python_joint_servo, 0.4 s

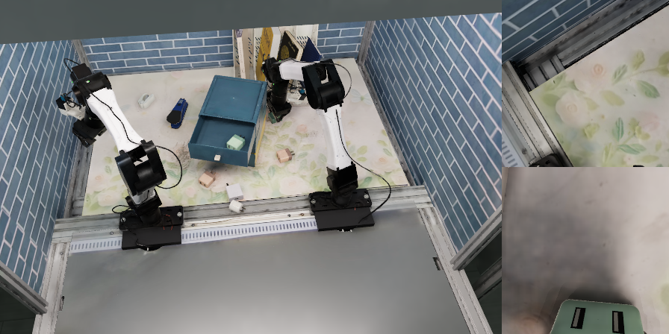R joints 20 125 93 -52 0 91, 410 -156 22, 9 4 -100, -94 -31 -10, 42. L joints 28 62 77 -85 -15 -26, 151 439 259, 15 38 -91, 85 -52 -7, 57. Camera -696 67 1150, 61 -7 -79, -11 -99 0
right.servo_j([0.351, 2.188, 1.631, -0.902, 0.002, 1.588])
right.gripper.move(0.042)
left.servo_j([0.496, 1.085, 1.338, -1.485, -0.257, -0.456])
left.gripper.move(0.057)

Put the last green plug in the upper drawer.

right.servo_j([0.343, 2.150, 1.676, -0.985, 0.001, 1.580])
right.gripper.move(0.029)
left.servo_j([0.496, 1.088, 1.337, -1.485, -0.258, -0.455])
